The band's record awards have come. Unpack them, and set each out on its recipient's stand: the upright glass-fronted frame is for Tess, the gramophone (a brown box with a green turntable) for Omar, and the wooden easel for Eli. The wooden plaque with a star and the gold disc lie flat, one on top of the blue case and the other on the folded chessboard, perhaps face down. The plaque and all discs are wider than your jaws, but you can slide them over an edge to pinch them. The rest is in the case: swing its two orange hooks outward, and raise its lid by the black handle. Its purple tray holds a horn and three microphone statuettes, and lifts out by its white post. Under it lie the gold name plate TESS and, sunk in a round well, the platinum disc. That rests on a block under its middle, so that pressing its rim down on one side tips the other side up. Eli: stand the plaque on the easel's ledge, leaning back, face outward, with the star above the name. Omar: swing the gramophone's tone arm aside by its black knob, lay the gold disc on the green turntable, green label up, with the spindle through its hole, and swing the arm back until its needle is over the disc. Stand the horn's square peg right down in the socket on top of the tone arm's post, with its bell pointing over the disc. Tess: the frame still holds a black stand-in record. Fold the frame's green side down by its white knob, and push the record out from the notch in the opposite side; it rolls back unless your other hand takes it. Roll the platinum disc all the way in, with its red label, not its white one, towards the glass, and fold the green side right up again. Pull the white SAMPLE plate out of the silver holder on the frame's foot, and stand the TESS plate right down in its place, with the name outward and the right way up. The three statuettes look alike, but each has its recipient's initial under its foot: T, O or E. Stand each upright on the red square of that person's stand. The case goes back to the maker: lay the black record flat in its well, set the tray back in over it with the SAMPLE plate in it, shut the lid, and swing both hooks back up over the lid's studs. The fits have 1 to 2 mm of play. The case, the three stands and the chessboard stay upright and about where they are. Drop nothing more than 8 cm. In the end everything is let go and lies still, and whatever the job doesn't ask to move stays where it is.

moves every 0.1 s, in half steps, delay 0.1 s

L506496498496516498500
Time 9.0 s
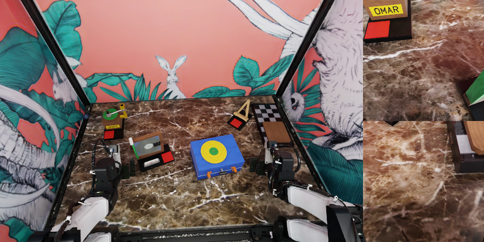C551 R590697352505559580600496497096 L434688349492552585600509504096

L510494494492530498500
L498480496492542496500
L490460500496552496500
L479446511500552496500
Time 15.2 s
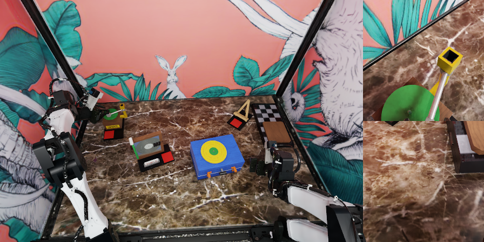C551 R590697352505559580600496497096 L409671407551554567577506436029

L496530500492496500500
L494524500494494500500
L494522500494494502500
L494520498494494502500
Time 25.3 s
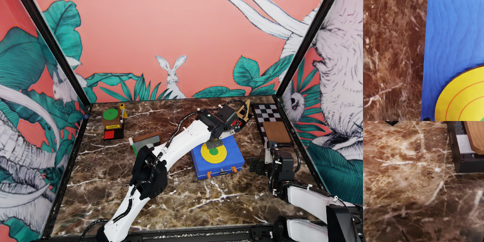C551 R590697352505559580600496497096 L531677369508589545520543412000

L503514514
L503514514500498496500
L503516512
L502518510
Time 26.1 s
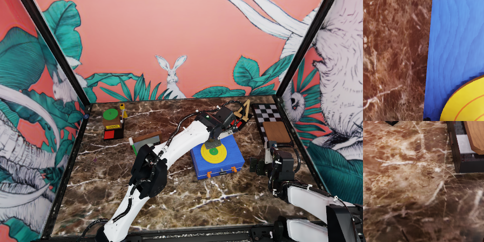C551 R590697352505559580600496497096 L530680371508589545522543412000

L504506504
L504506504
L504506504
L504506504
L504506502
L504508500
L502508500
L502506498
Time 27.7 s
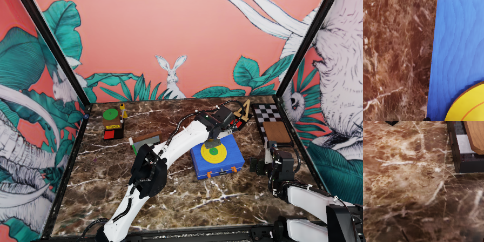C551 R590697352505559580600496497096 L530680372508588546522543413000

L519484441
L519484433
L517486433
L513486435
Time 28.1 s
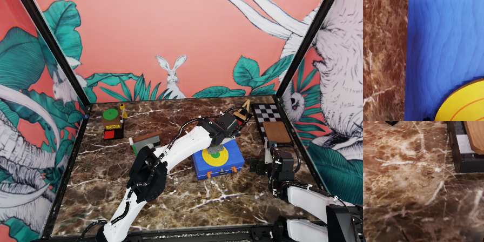C551 R590697352505559580600496497096 L532681366508587548522546414000

L511486434498500498500
L508488446
L506488456
L499494472496500500500
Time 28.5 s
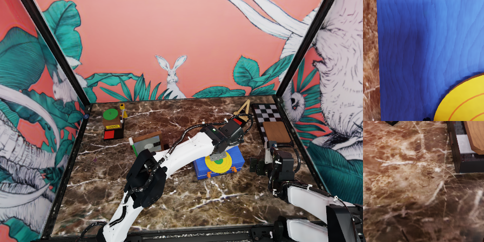C551 R590697352505559580600496497096 L534681359508587548521546414000

L495500482494500500500
L489484483492498504500
L481466485490498506500
L487460487492498506500
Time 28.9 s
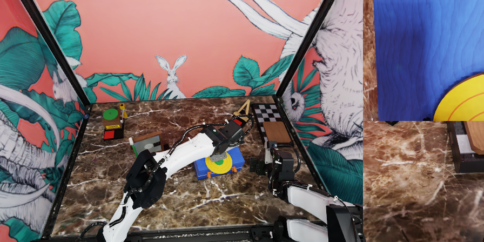C551 R590697352505559580600496497096 L534680358508588547521545413000

L496462498
L499454474506498500534
L498446446512500501534
L501434430520504497522
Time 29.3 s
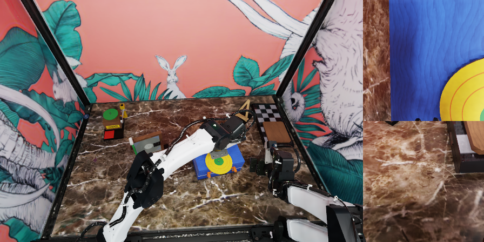C551 R590697352505559580600496497096 L533675356507589546521544412022

L511404424532506491500
L513394433545510486500
L509404444555512484500
L498430448559512489500
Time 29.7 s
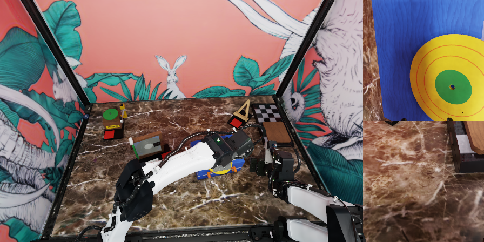C551 R590697352505559580600496497096 L534668342511583554513553416034

L500444452560514491500
L504448456562516491500
L504448458563516489500
L502446460565516487500
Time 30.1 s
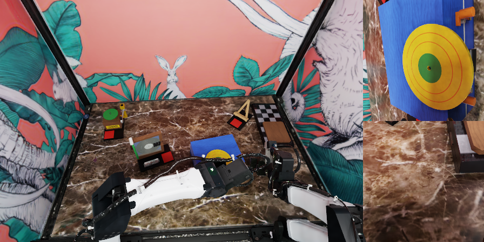C551 R590697352505559580600496497096 L532668331517569570502571429034

L504444460565516485500
L504444462563516483500
L506444462563516479500
L503462472559514481500
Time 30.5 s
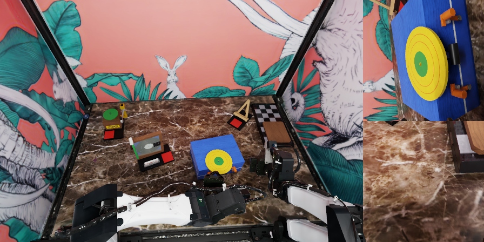C551 R590697352505559580600496497096 L531670322528550582492586450034

L503476478555514482500
L498490498545510486500
L497498512537508488500
L499506520526506491500
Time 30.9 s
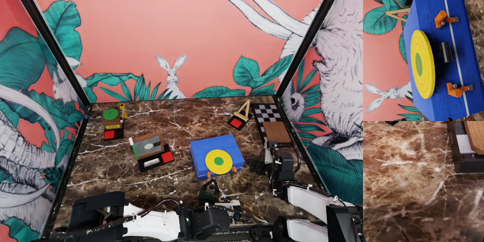C551 R590697352505559580600496497096 L528675318538531587487595472034

L499506522520504493500
L501500522514502491500
L507490512511502488500
L508492508506502490500
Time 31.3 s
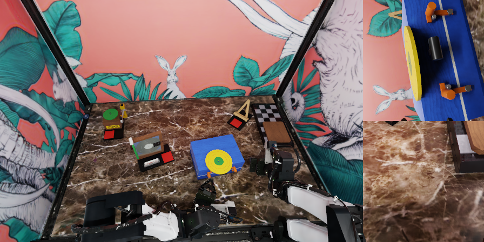C551 R590697352505559580600496497096 L527680321539525589483597480034

L506496508504502492500
L500504510504502494500
L498508510
L500504504
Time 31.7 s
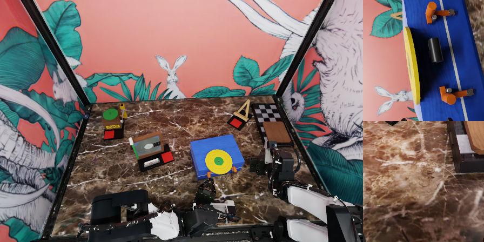C551 R590697352505559580600496497096 L527682323540523589483597482034

L508492506502500490500
L512484509503498488500
L513482513503498486500
L514482511501498488500
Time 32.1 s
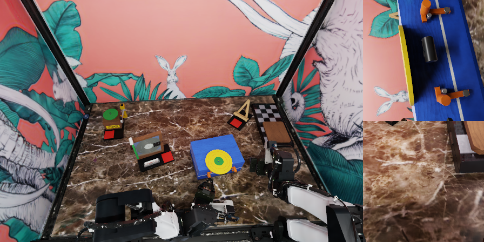C551 R590697352505560580600496497096 L527683323540522589483597483034

L514480507501500488500
L514478505503500488500
L514480503503500488500
L512480503503498488500
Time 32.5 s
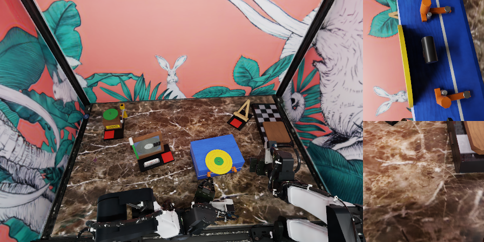C551 R590697352505560580600496497096 L527683324540522589484597483034

L512482503500498490500
L510484502500498492500
L506488502500498494500
L500494500
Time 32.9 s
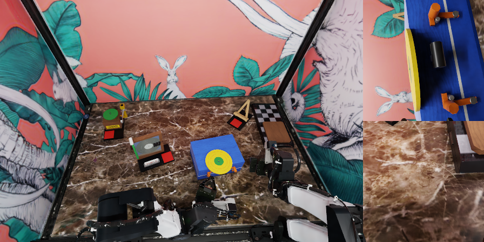C551 R590697352505560580600496497096 L529682325540521589487598484034

L498496500
L498496500
L498496500
L498496500
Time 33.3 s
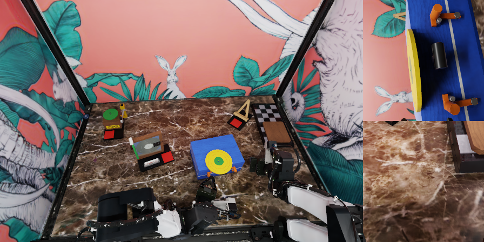C551 R590697352505560580600496497096 L529681325540520589488598483034

hold
hold
hold
L512498511500502498500
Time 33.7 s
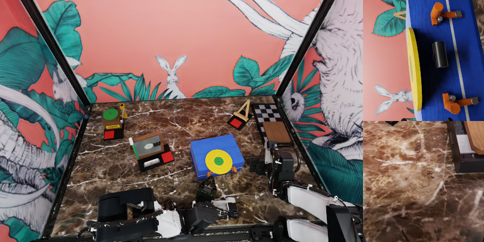C551 R590697352505560580600496497096 L528681325540520589488598483034

L523498519
L525500521
L521510523
L515518521500506506500
L513520521500506508500
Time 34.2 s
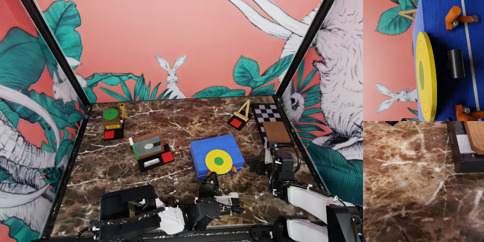C551 R590697352505560580600496497096 L531679328539518590492598484034

L513516519500506506500
L515514517500506506500
L515514515500506506500
L513514513500506506500
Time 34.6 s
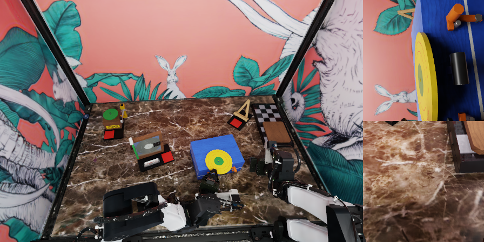C551 R590697352505560580600496497096 L532680331538518590492598483034

L510516510500506506500
L508516508500506506500
L508516506500506506500
L508514504500506506500
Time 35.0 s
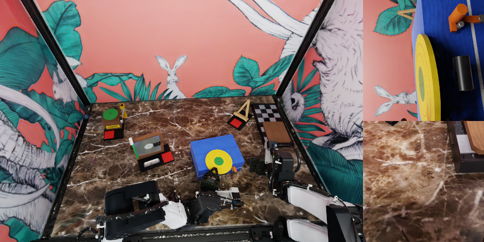C551 R590697352505560580600496497096 L532680333539518590492598483034

L508514502500504506500
L508514502500504506500
L508514502500504506500
L504514500500504506500
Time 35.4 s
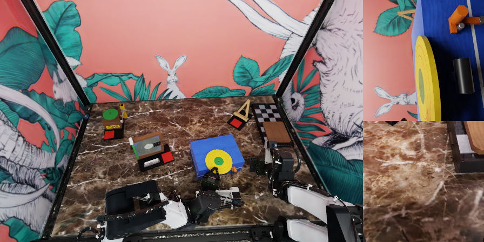C551 R590697352505560580600496497096 L533680333539519590491598484034

L502508500
hold
hold
hold
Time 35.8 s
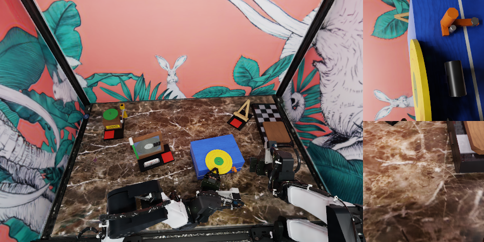C551 R590697352505560580600496497096 L533681333540520590489598484034

hold
L498502500500500500467
L498502500500500500467
L498502500500500500486
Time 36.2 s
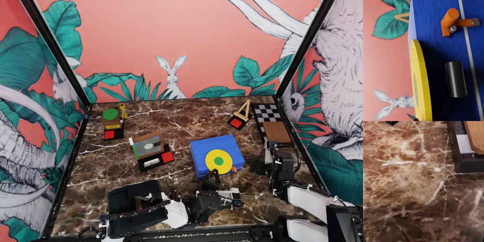C551 R590697352505560580600496497096 L534681333540519590490598484010

L496510500498500504495
L496512498498500506500
L496514498498500506500
L494500498498500510496
L492484500495500512496
L492470500495500512496
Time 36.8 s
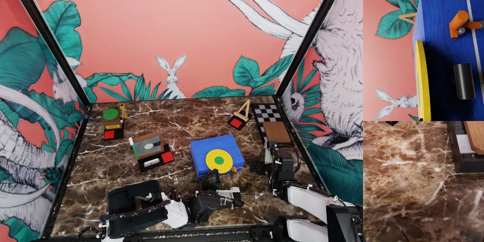C551 R590697352505560580600496497096 L534680333541518590491598485006

L492458502498500510496
L494456502498500508496
L494456502498500508497
L468434497498500508497
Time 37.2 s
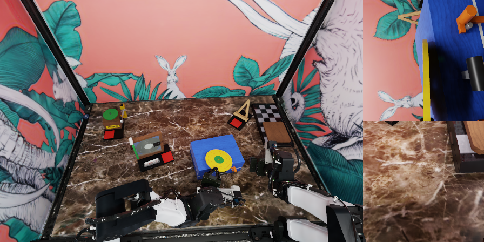C551 R590697352505560580600496497096 L533676333540522589485597483005

L442412491500502508497
L426386491
L424376491504504496497
L420392500504506494497
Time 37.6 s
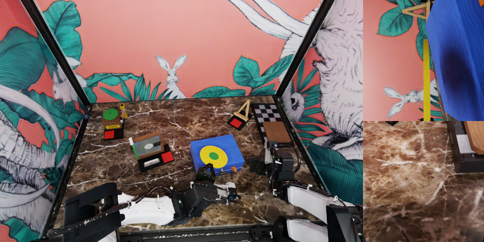C551 R590697352505560580600496497096 L525663333540525588481596482004

L413410510504508494497
L411436518506508496497
L419450520506510494497
L435460517506512494497
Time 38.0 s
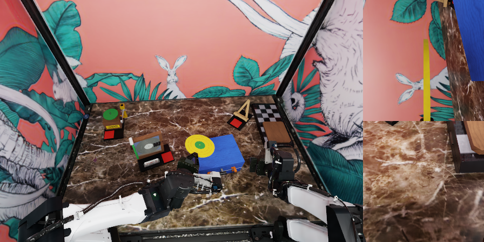C551 R590697352505560580600496497096 L510650336540522589484597483004

L439466519506512492497
L439464521508514490497
L441466519508514490497
L443462521513514489497
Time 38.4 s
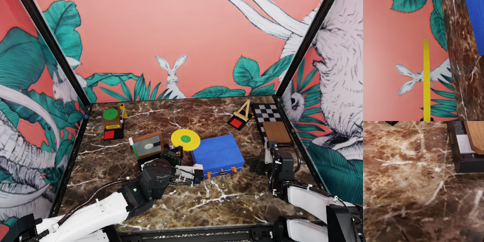C551 R590697352505560580600496497096 L497648342541522589485597483004

L447458522515516489497
L449458522517516487497
L449454522519518487497
L451452522521518487497
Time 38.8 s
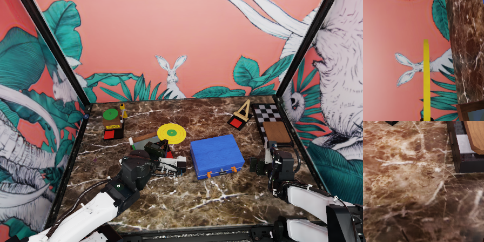C551 R590697352505560580600496497096 L484648349541521589487598483004

L453448520523518487497
L455444522525518489497
L455442524526518491497
L457444528526518493497
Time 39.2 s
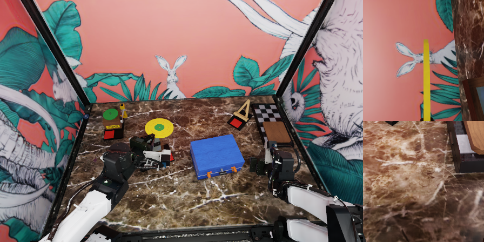C551 R590697352505560580600496497096 L471647355542518589490598484004

L455446530526516495497
L455440530528516495497
L455430530530516497497
L452424532532516497497
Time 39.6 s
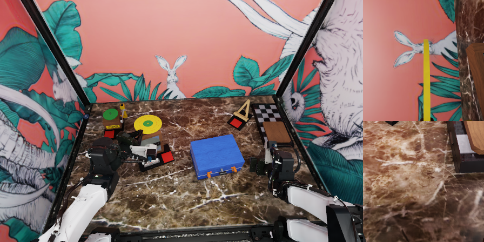C551 R590697352505560580600496497096 L459649361543517588493598484004

L450424534532514499497
L451430532532514501497
L451436532530512503497
L448438534530512503497
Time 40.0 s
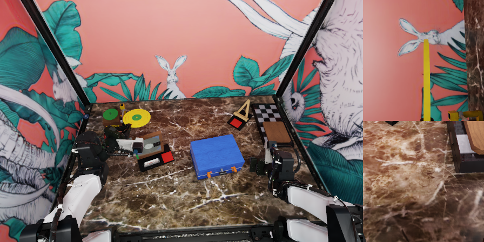C551 R590697352505560580600496497096 L447648368544513589495599487004

L448440534528512505497
L444444536528512505497
L444446536526510507497
L446452534526510507497
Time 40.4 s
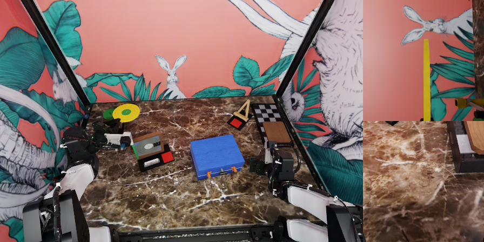C551 R590697352505560580600496497096 L435647375545510589497600491004

L444458536524510507497
L442464537524508507497
L444468539522508507497
L446474540522508507497
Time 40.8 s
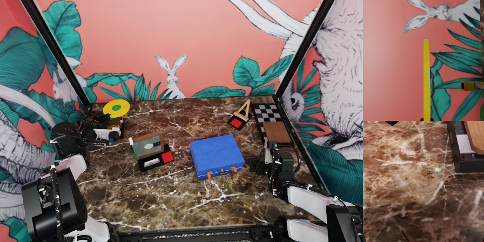C551 R590697352505560580600496497096 L423648382545507589498600494004

L446478542522506507497
L448482542522506505497
L454496542520504505497
L460504544518504505497
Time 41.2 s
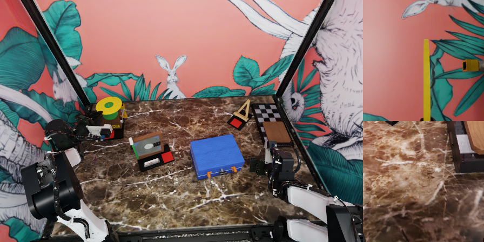C551 R590697352505560580600496497096 L413652389546504589498600497004

L464510542518504507497
L472518543518504507497
L478526543516504507497
L486528541516504505497
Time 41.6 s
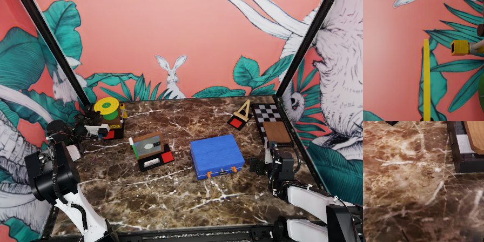C551 R590697352505560580600496497096 L406661396546502589498600499004

L490526538514504505497
L495516532514504505497
L499504528514504505497
L503496524514504505497
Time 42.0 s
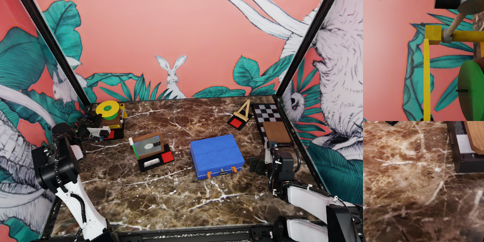C551 R590697352505560580600496497096 L403671401546502589499600499004

L505492520512504505497
L505492512512504505497
L506492508510504504497
L506492506510504504497
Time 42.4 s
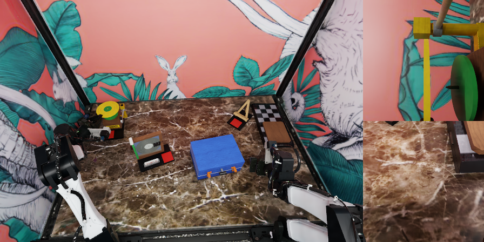C551 R590697352505560580600496497096 L402675403547501589499600500004

L508492506508504504497
L508492506510502504497
L506492506510502504497
L506488506510502504497
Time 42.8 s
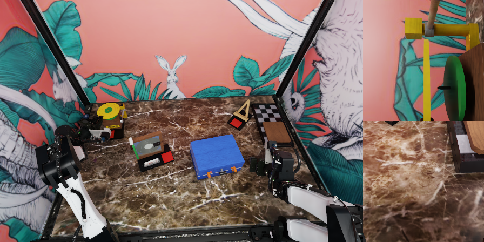C551 R590697352505560580600496497096 L402677403547501588499600499004

L508484506508502504497
L508478506510502504497
L508476506510502504497
L508476506510502504497
L508478506510502504497
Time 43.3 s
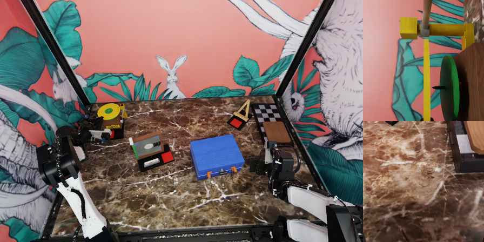C551 R590697352505560580600496497096 L402678403547501588499600499004

L506478506508502504497
L502484504506502502497
L504490502
L504496500
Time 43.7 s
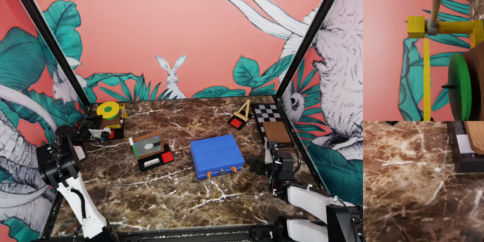C551 R590697352505560580600496497096 L402676404547499588497600503004

hold
hold
hold
hold
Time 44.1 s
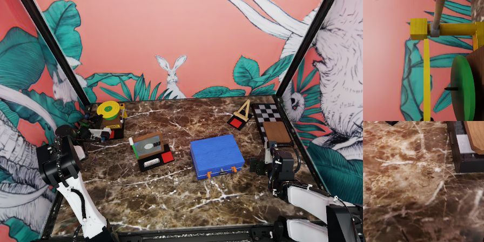C551 R590697352505560580600496497096 L402675404548498588497600504004

hold
L508512498498500500497
L514520497496500500497
L518524495494500498497
L506524494496498500497
L494522494
L490518496500498500497
